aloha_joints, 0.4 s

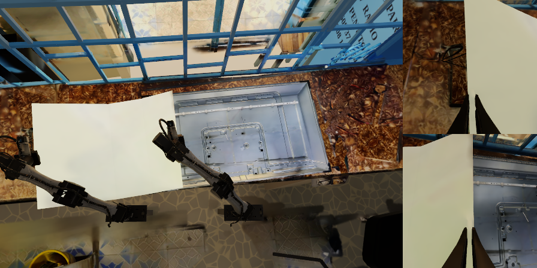R joints 53 130 130 -68 29 38, 374 56 187, 59 -3 -81, 13 -98 13, 9. L joints 65 129 127 -67 28 51, 290 739 183, 56 9 -82, 14 -99 0, 11. Camera 13 2 1656, 25 -5 -97, 0 -100 5
[1.133, 2.245, 2.221, -1.176, 0.496, 0.893, 0.12, 0.929, 2.275, 2.274, -1.189, 0.505, 0.661, 0.10]

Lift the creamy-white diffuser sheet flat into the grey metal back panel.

[1.135, 2.257, 2.218, -1.140, 0.502, 0.904, 0.00, 0.925, 2.283, 2.284, -1.209, 0.505, 0.653, 0.00]
